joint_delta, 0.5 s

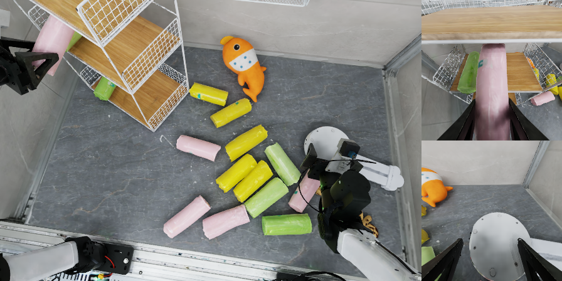R joints 2 87 20 44 7 2, 378 -309 84, 92 -9 -39, -9 -100 1, 88. L joints 26 89 93 -43 44 32, 414 383 338, 81 -37 -45, -43 -90 -3, 44. Camera 150 -3 723, 31 5 -95, 15 -99 0

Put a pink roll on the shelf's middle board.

L469490300935542324496
